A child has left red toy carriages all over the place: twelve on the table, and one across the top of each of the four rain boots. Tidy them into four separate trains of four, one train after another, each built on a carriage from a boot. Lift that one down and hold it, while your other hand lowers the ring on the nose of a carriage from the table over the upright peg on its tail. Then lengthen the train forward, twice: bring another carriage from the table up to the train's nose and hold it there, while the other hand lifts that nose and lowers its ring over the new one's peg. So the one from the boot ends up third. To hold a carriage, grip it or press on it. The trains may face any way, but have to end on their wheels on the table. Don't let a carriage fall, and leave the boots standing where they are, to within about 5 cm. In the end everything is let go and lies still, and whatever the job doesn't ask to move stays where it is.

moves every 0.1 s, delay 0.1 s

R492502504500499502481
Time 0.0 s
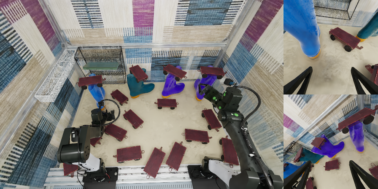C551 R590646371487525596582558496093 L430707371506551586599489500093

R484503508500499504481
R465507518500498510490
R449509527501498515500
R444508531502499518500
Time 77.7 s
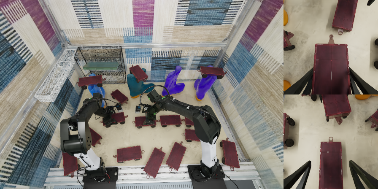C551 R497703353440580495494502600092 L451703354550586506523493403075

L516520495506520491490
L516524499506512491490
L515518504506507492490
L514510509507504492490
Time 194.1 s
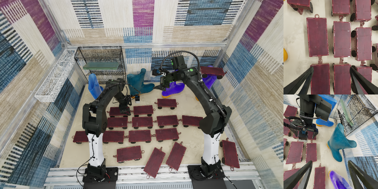C551 R517646390423556533510460591086 L479697366540591486500484401087

R535426481518501505500 L562510542513492497500
R533445478513500502500 L553507547512492498500
R531488469500497496500 L534508536508494499500
R529520462490495491500 L519509525505495500500
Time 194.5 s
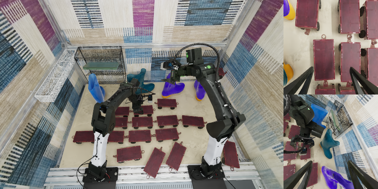C551 R527629388423547542515448584086 L497699372542591494503492400087

R528543452482492489500 L508509513503497500500
R527554445477490488500 L504508510502498500500
R527554441474489490500 L505507509
R526549439473489492500 L505507509
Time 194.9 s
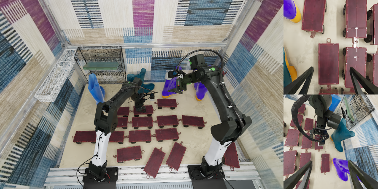C551 R537645375428564526504467594086 L501699376542591498507495400087

R522542460478491496500 L505508509
R518536481483494499500 L504508508
R514537513490497502500 L504508506
R511548537492500503500 L503505504
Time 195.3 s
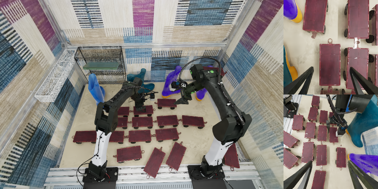C551 R544660365432573505496489599086 L501701377542591499507495400087

R512558549493502503500 L503501503
R513557553497503504500 L502499501
R515552552501503505500
R516548551503504505500
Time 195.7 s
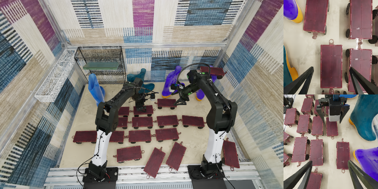C551 R549683378432573497499503600086 L502701378542591500507497400087

R515545545503503505500
R514543539503503505500
R509526527503502505500
R505511518504501504500
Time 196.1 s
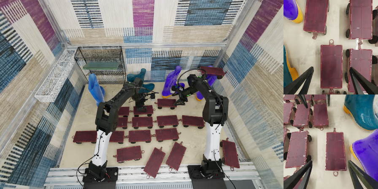C551 R555702390431572499504505600086 L502701378542591500507497400087

R500496512505500504500
R498490509505500504500
R498491507503500504500
R498491505503500503500
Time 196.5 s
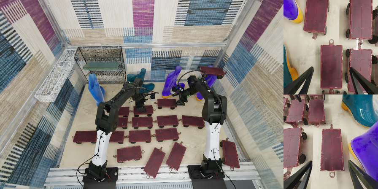C551 R556705392430572501504503600086 L502701378542591500507497400087

R499492505502500503500
R499492504502500503500
R499493504502500503500
R500497502
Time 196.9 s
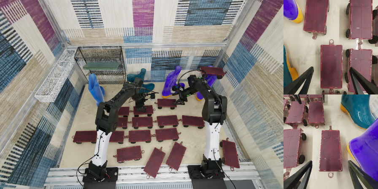C551 R556703393429571502504501600086 L502701378542591500507497400087

hold
hold
hold
hold
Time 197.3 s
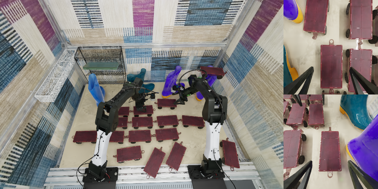C551 R556702394428569503504501600086 L502701378542591500507497400087

hold
R500505500 L499503499
R500509500 L499507499
R500515499 L498511498
R500521498 L498514498
R500525496 L498515500
R500526497 L500514502
R500527498 L500517503
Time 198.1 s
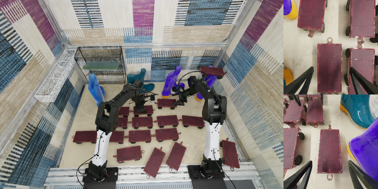C551 R556707394428569503504501600086 L502706377541591498507495400087

R499527498 L500521503
R499526498 L500522503
R499523498 L500522504
R499517498 L500520504
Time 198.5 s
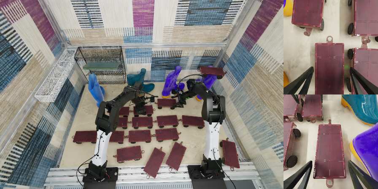C551 R556713394428569502504501600086 L502710377541591499507496400087

R499512497 L499519503
R499509496 L499516502
R499508495 L499513501
R499507494497500499500 L498510501
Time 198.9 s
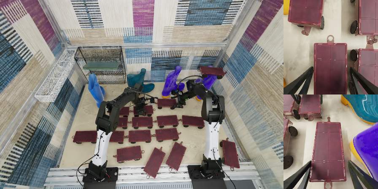C551 R556715395428569503504499600086 L502713377542591500507497400087

R499507494497500499500 L498510500
R499507494497500499481 L498510499
R499507494497500499481 L498510499
R500505496498500499489 L498508499
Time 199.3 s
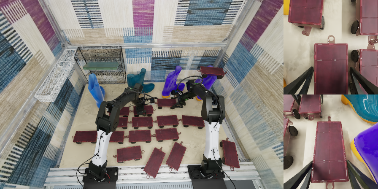C551 R556716394428569503504500600076 L502714377542591500507497400087

R500505497498500499493 L498505500
R501505497498500499493 L499502500
R501505498499500498493
R501504498 L500500500500500500483
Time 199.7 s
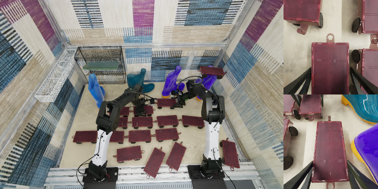C551 R556716394427568503504500600075 L502716377542591500507496400087

R502504498 L500499500500500500483
R503504498 L500499500500500500491
R503504498 L500499500500500500495
R502504498 L500499500500500500495
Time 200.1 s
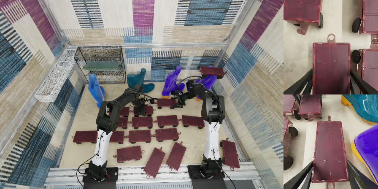C551 R555716394427568503504500600075 L502716377542591500507497400075

R502504498 L500499500500500500495
R502504498 L500499500500500500505
R503504498
R503504498
R503504498
R502504498
R502504498
R502504498
R503504498
R503495499 L500497500
R503486500501500498490 L500495500
R503468499 L500489500
R502450499 L500482500
R502427494505500499490 L501478501
R501408492510499501490 L501476502
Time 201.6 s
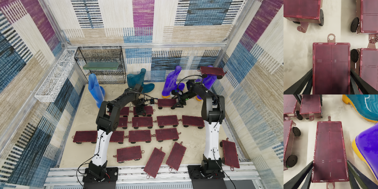C551 R556713393429570501505504600075 L502715376541591498507495400075

R507432477506497502490 L501478504
R511460468503495503490 L501480504503500499500
R513494468501494503490 L501483504503500499500
R513516473500493504490 L502484504503500499500
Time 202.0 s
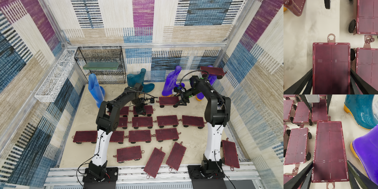C551 R558702386430571499502504600075 L501713376541591497507494400075

R505521488504494504490 L502484505504500498500
R498521502509496504490 L502484505504500498500
R495518508509498504490 L502486505504500498500
R494515511508499504490 L502486504504500499500
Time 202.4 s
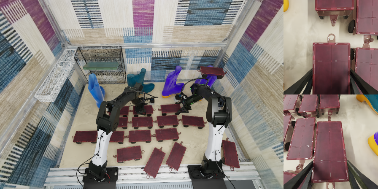C551 R561713378430571492498509600075 L501712376541591497507494400075

R494504513508499504490 L502487504503500499500
R497503512507500502490 L501489503503500499500
R499502509505500501490 L500492502
R499502507504500500490 L500496500
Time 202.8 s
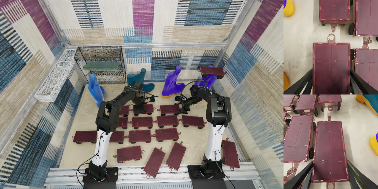C551 R560715379427568494497505600075 L502710377541591499507496400075

R500502507504500499490
R501502507503500499490 L501504499
R501502506503500499490 L504505500
R502502506503500499490 L508505501
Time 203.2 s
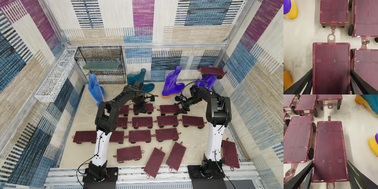C551 R560715379426568495497504600075 L502708377542591501507497400075

R502502506 L512505501
R501501504 L517506502499499500500
R501501503 L516512500
R501501502 L513518498496498501500
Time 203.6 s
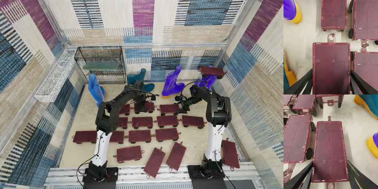C551 R560716380427568496497502600075 L505705379543590503507500400075

R501501502 L507522498496498502500
L504523500496498502500
L503523500496499502500
L503523500496499502500
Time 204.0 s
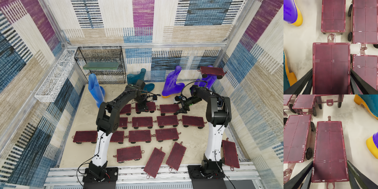C551 R560716380427568497497502600075 L506705378543590503508500400075

L503523500496499502500
L503523500496499502500
L503520499497499501500
L502512499
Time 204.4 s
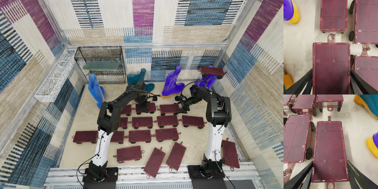C551 R560716380427568497497502600075 L507709378542591502508498400075

L501503500
hold
L499501498
L499502497
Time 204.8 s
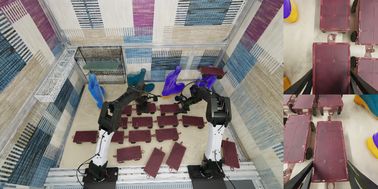C551 R560716380427568497497502600075 L507710379542591502509498400075

L499501497
L499500498
L500498499
L500498499
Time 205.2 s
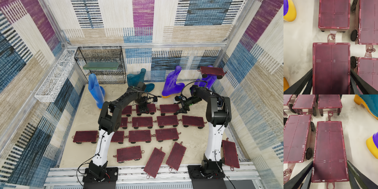C551 R560716380427568497497502600075 L507711378542591501509497400075

L500498499
L500498499
L500498499
L500497500
L500497500
L500497500
L500497500
L500497500
L500497500
L500497500
L500498500
L501497499
L502496499
L502495498
L503494497
L503493497
L503493498
L502493499
L501493500
